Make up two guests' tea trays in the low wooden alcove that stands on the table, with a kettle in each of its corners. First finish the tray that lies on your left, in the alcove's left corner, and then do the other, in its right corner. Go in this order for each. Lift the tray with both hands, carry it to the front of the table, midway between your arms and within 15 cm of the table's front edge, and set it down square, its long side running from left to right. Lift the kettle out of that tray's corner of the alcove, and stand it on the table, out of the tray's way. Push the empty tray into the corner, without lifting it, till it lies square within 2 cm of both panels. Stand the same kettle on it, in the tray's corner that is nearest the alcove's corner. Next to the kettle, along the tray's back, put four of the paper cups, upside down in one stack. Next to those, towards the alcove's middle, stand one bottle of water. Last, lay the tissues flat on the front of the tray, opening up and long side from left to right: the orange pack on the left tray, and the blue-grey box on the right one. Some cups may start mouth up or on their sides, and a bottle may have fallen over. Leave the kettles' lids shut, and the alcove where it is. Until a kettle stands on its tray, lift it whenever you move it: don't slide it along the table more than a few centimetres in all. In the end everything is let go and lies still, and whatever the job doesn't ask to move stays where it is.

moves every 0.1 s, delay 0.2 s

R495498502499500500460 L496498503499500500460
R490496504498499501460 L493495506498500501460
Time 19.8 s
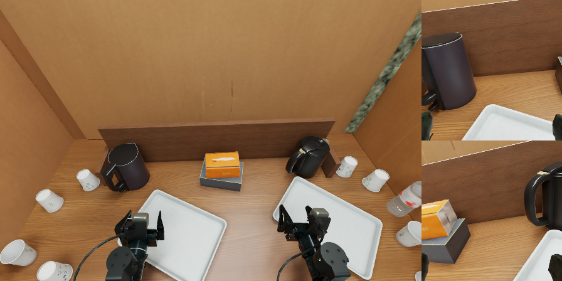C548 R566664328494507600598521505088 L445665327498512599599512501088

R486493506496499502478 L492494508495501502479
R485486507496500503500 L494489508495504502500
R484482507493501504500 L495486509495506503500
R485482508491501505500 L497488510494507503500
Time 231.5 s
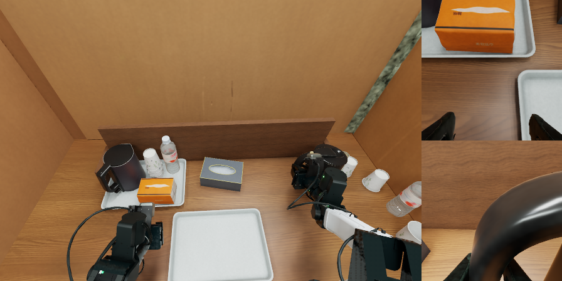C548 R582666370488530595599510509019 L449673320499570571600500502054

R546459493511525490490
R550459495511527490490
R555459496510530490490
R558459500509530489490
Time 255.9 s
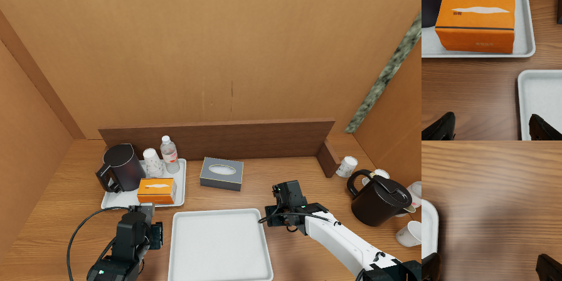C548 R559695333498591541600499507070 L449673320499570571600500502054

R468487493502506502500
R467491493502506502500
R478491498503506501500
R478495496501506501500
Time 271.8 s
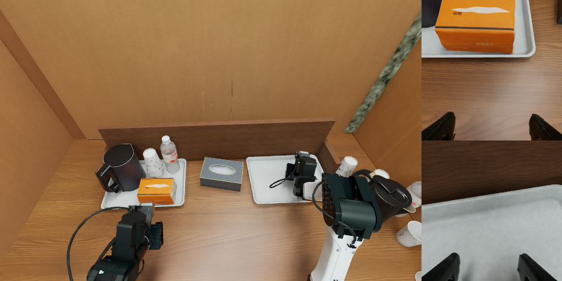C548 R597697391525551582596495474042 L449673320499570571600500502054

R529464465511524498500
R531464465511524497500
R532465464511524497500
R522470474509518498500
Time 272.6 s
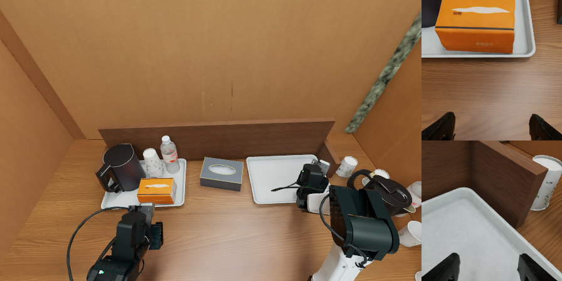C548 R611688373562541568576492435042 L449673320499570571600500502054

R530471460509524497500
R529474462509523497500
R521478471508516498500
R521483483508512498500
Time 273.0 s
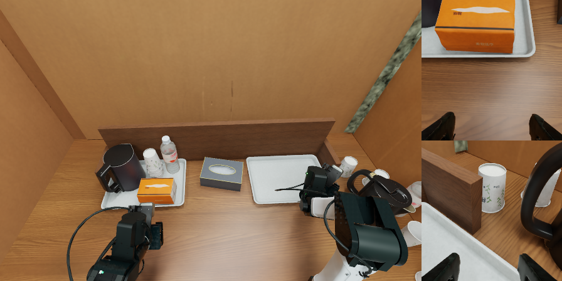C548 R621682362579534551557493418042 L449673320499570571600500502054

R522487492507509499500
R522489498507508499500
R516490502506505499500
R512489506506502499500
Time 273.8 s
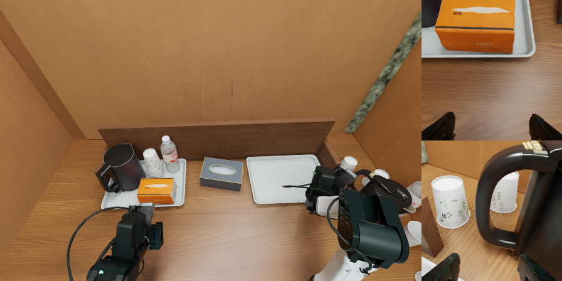C548 R631682358586531540543495410042 L449673320499570571600500502054

R508490512505496500500
R508490512504496500500
R506490510504496500500
R503489509504496499500
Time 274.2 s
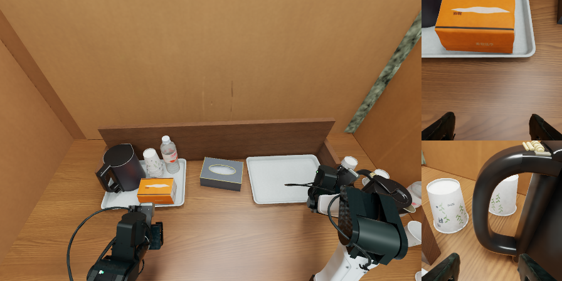C548 R633682359586531540543496410042 L449673320499570571600500502054

R501488508504496499500
R501488507503496499500
R501488507503497500500
R501488507504497500500
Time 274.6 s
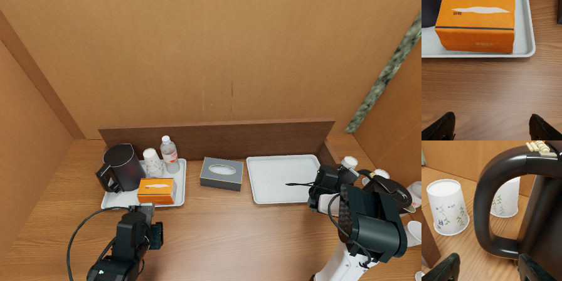C548 R634683360586531540544496410042 L449673320499570571600500502054

R501489506504497500500
R501491503503498500500
R500491502
R500491501
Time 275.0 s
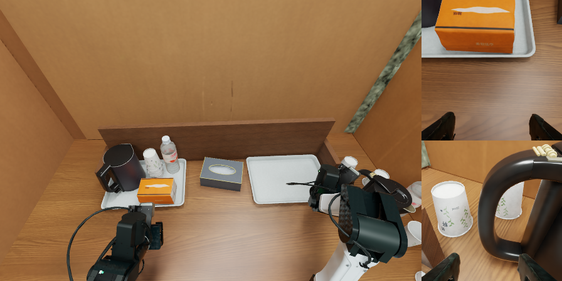C548 R634682361585531543546497411042 L449673320499570571600500502054

R500491501
R500493500
R500497500
hold
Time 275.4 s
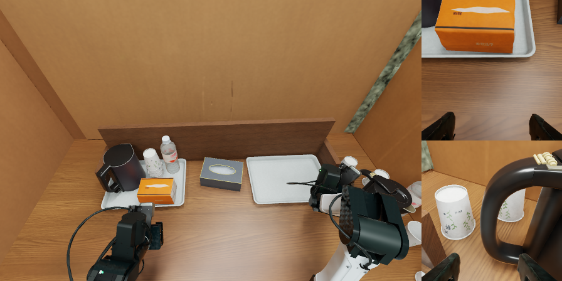C548 R634680362585530544546498411042 L449673320499570571600500502054

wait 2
R511503505
R521507510
R528512514
R527525515496499501500
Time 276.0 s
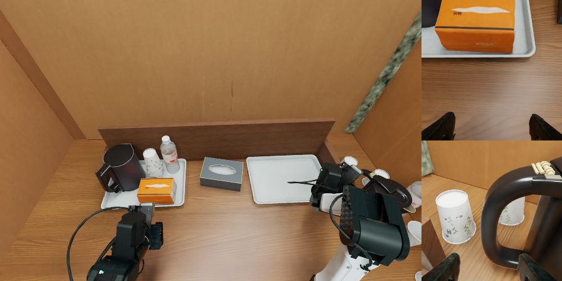C548 R636678362585528544546500411042 L449673320499570571600500502054

R521528513494498501500
R518525512495498501500
R508520507496498501500
R501517503496498502500
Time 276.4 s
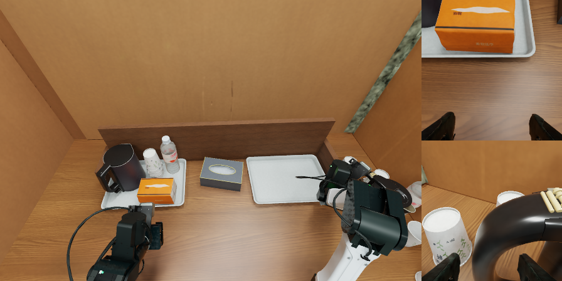C548 R646680367586527543545501410042 L449673320499570571600500502054

R497516501496498502500
R497516500496498502500
R497516500496499502500
R498516500496499502500
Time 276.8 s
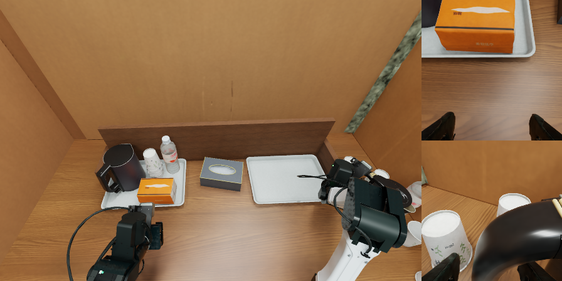C548 R647680368586527544545501411042 L449673320499570571600500502054

R498516499496499502465
R498516499496499502465
R498516499496499501486
R498515499496499501489
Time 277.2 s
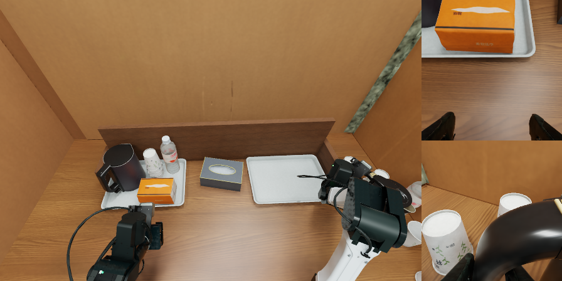C548 R647680368586527544546501411020 L449673320499570571600500502054

R498515499496499501489
R498514498497500502489
R499496499499500501490
R499478500501500500490
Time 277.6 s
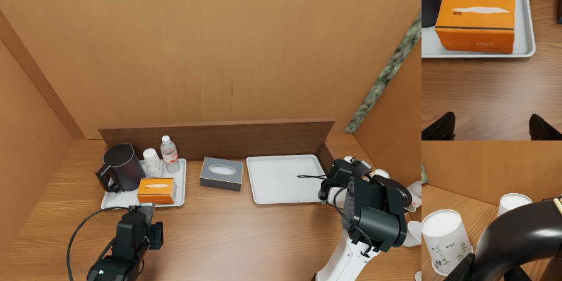C548 R647680368586526544546500411019 L449673320499570571600500502054

R499463500
R498450498
R500435499506499498490
R503418499508499496490
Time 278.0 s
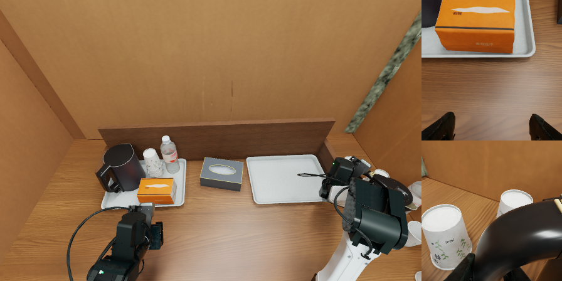C548 R646680368584533543547496412019 L449673320499570571600500502054

R506419501512501493490
R509420503515502490490
R510425503515504489490
R503417500513498490490
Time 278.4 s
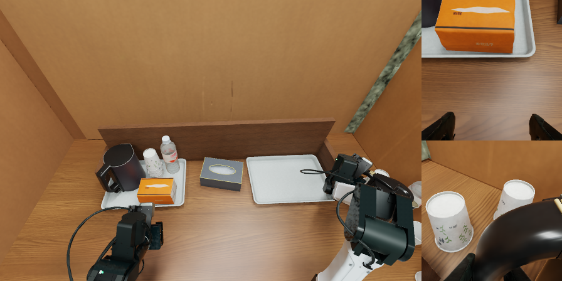C548 R644678367580541545551494414019 L449673320499570571600500502054

R503417499513498489490
R505416500514499488490
R508424500513502487490
R501421498511496488490
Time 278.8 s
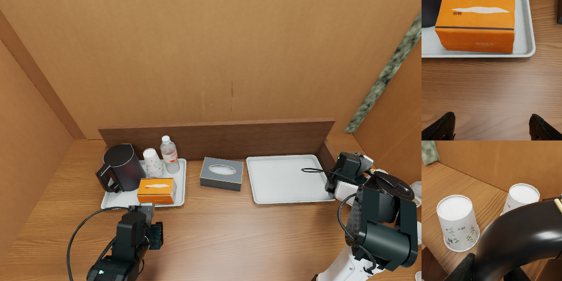C548 R642674368577541549555498416019 L449673320499570571600500502054

R502422497511497489490
R503422497511498488490
R506428497511501487490
R492433497509495489490
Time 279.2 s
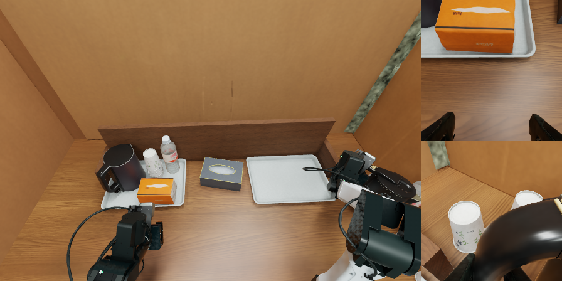C548 R641670368574541554559499419019 L449673320499570571600500502054

R478431498508488490490
R481430497509490489490
R486434497510492488490
R479437499509489489490
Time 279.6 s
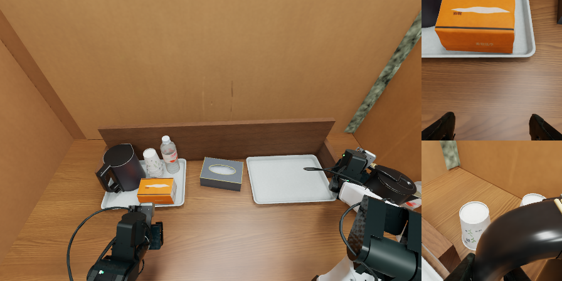C548 R638667368569542558564500423019 L449673320499570571600500502054

R469436499508484490490
R462429500509480490490
R472429501511485489490
R472430500512483489490
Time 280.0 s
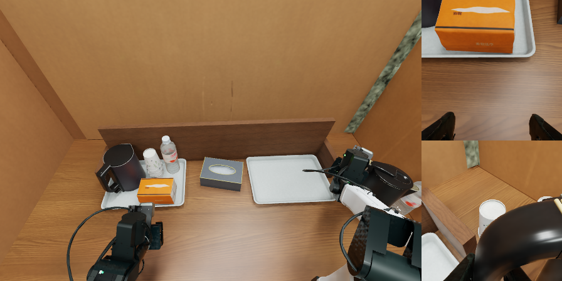C548 R630664368560544567574501432019 L449673320499570571600500502054

R468435498511481489490
R461434496511477490490
R457432496512475490490
R468435497513481489490
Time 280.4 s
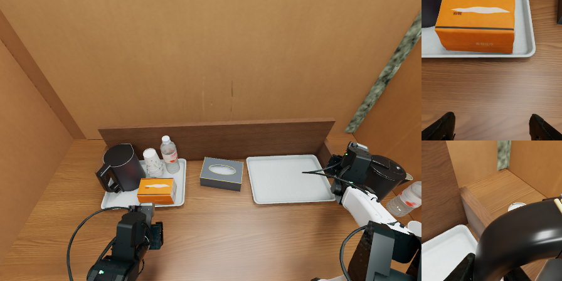C548 R621658369546544577585503447019 L449673320499570571600500502054

R466437497514480489490
R463441494513478489490
R457441491513474490490
R455439490515472490490
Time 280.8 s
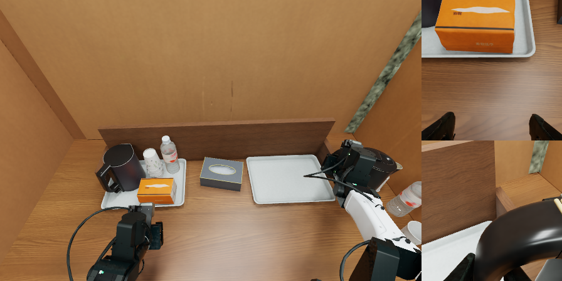C548 R610653369526544586594507467019 L449673320499570571600500502054

R456438489516471490490
R456441487516471490490
R456444486517471490490
R458451488517471490490
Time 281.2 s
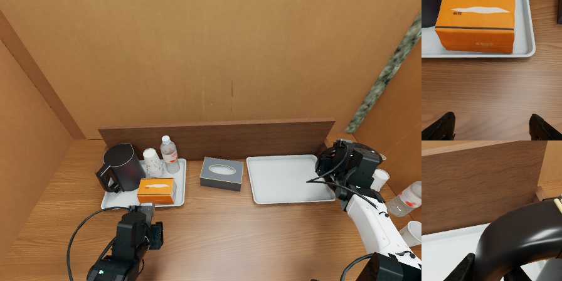C548 R599650368505544590599510490019 L449673320499570571600500502054

R459459489517470491490
R468476493515470492490
R478490499514470493490
R487489501514478493490
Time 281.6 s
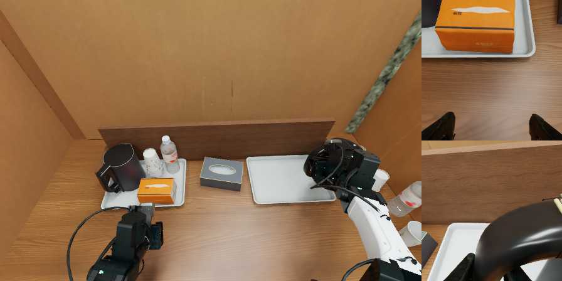C548 R588649366480541589598513516019 L449673320499570571600500502054

R494484504516477492490
R499472507520474491490
R503470510521471491490
R503468511523471491490
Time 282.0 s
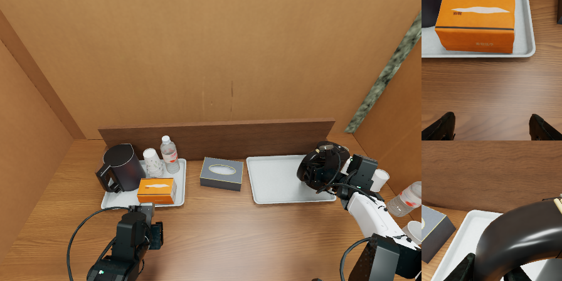C548 R586660366458541581591520537019 L449673320499570571600500502054

R500462509526473490490
R498459508527474490490
R498457507527477490490
R499457508528479491490
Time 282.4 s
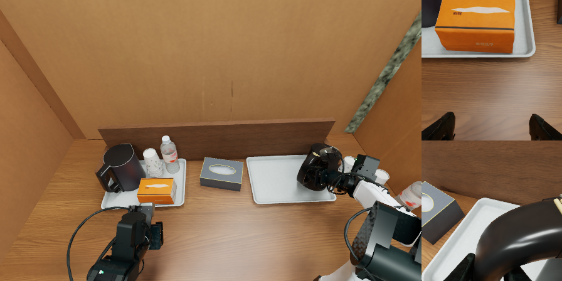C548 R588666368443541572582524552019 L449673320499570571600500502054

R501458508528482492490
R501459508527483493490
R500461508526484494490
R500463509526485494490
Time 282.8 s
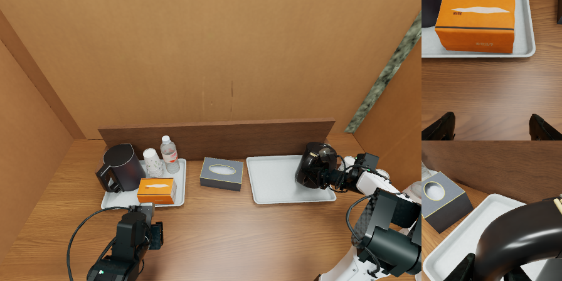C548 R588669368433539563574523563019 L449673320499570571600500502054

R499470509525487495490
R499476508524489496490
R499476507522491497490
R499478506519494498490
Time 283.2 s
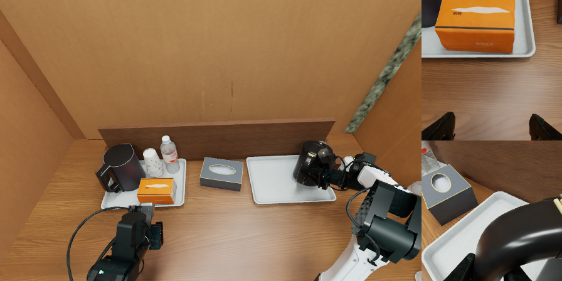C548 R589672369427537558566517573019 L449673320499570571600500502054

R499478505517496499490
R499480504515497500490
R497481502514497500490
R496482500513496501490
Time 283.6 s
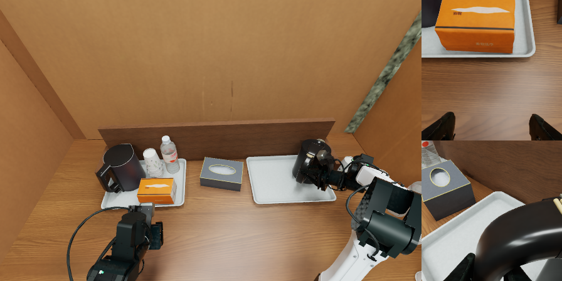C548 R589674370427536557565512575019 L449673320499570571600500502054

R496484500512497501490
R496486500512497501490
R496485499511497502490
R496483499509497502490
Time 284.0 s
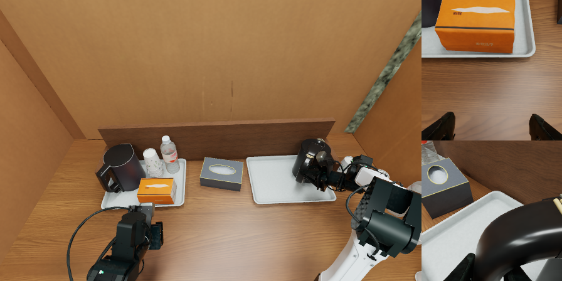C548 R589675370427535558564507576019 L449673320499570571600500502054

R496483499509497502490
R496482499509497502490
R496482499508498502490
R496481499508498502490
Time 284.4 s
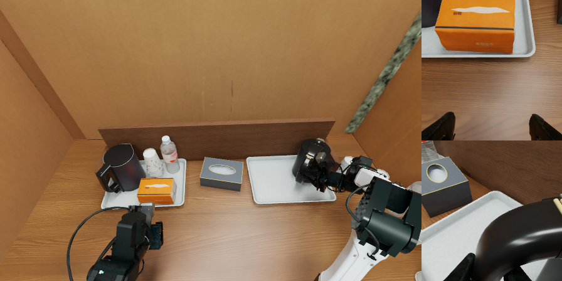C548 R589676370427535558564506577019 L449673320499570571600500502054

R496482499508498503490
R496482499507498502490
R497482500507498501490
R498483501506499500490
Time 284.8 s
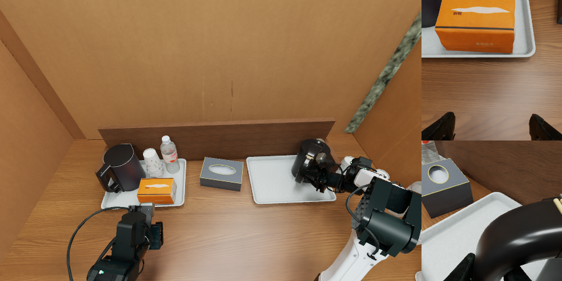C548 R589676370426533558563507577019 L449673320499570571600500502054

R499484501506499500490
R499485501506499499490
R500486501505499498490
R500489501504499498490
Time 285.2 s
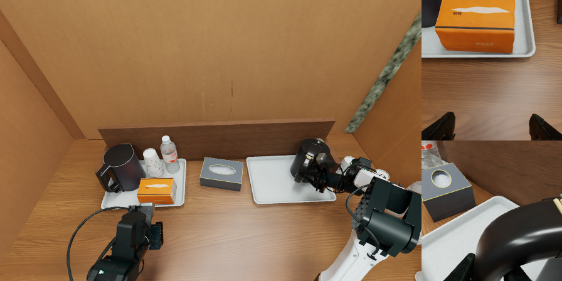C548 R588675370425530558563507577019 L449673320499570571600500502054

R501494502503500498490
R501498502
hold
hold
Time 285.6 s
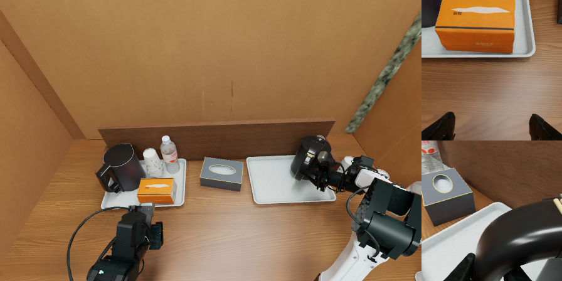C548 R588672370425528559563503578019 L449673320499570571600500502054

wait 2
R505509499499500500490
R511517497498500501490
R510524496
R509529499
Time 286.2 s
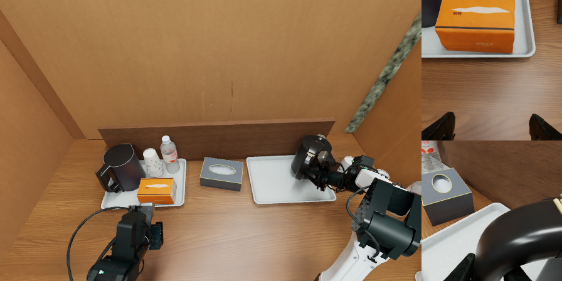C548 R588672369424529559562504578019 L449673320499570571600500502054

R506531501
R502532500
R501533498496500503490
R500534496495500504490
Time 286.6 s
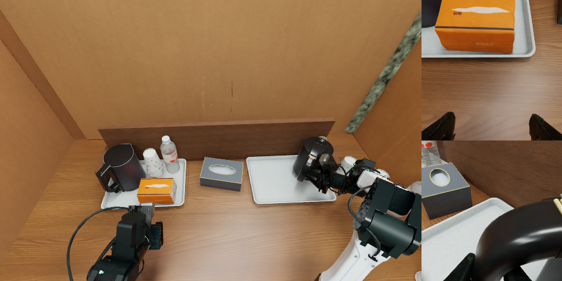C548 R590674369425529560563499578019 L449673320499570571600500502054

R499533496495500504490
R500530496495500504490
R500522498496500503490
R499516499497500503490
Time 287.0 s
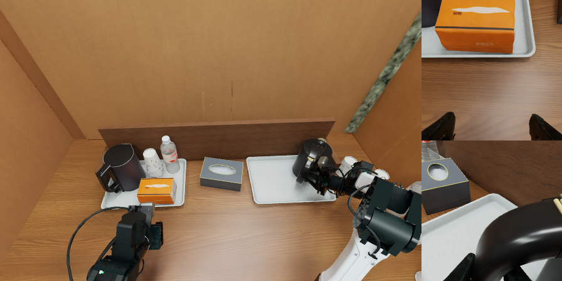C548 R590678369425529560563499578019 L449673320499570571600500502054

R499516499497500503490
R499516498496500503490
R498516498495500504522
R498516498495500504523
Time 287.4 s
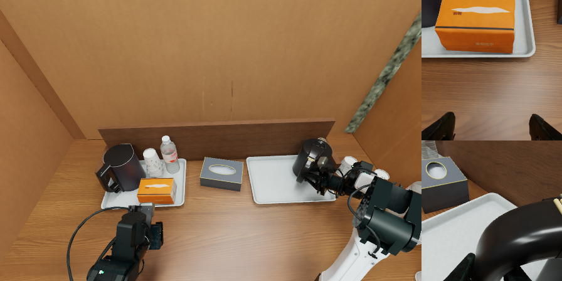C548 R591678370426529561563497578019 L449673320499570571600500502054

R499518497493500503516
R500523497490502502500
R501523498490502501500
R501523498490502502500
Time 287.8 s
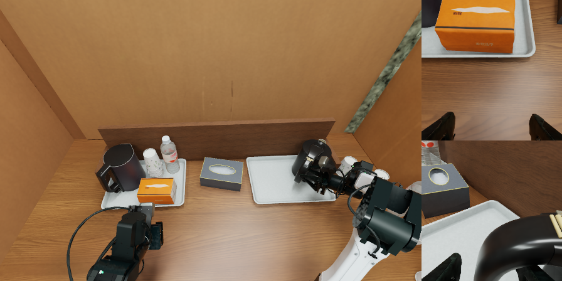C548 R590676370424524560561494579040 L449673320499570571600500502054

R501523498490502501500
R501520498491502501500
R501513498494501500500
R500507498496501500500
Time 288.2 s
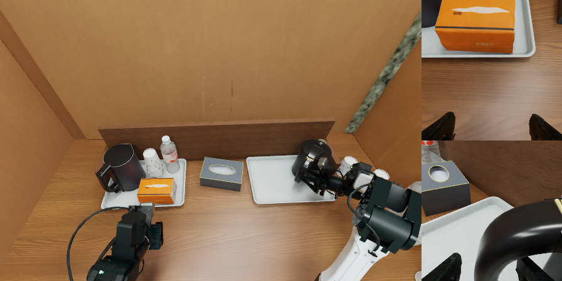C548 R590679370424526560562497579040 L449673320499570571600500502054

R500504499
hold
hold
hold
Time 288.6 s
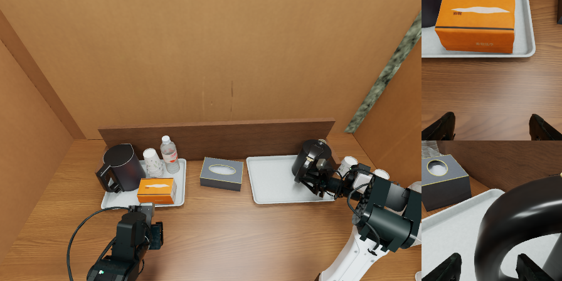C548 R590682369425529559562502578040 L449673320499570571600500502054

hold
R502499497500501500512
R504497494500502500512
R505494495501504499506
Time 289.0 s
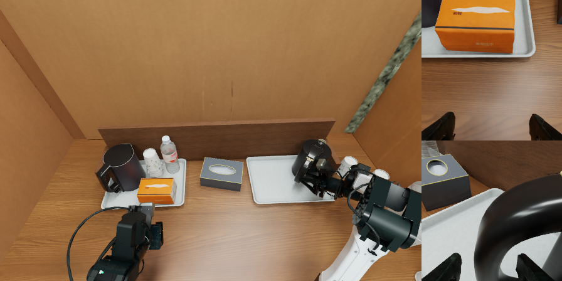C548 R590682369425529559562502578046 L449673320499570571600500502054

R506490497502506498500
R505486498502507498500
R504483498501507499500
R504485498500507501500
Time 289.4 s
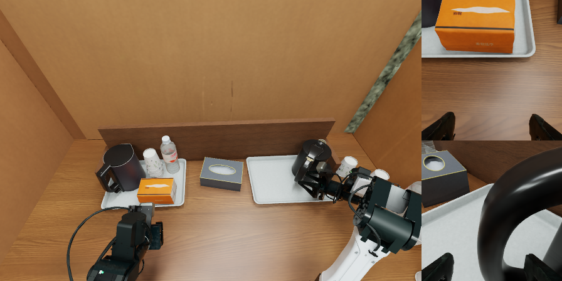C548 R591684368428529563566500575051 L449673320499570571600500502054

R504488498499508501500
R503489498499508501500
R503488498499508501500
R503488498499509501500
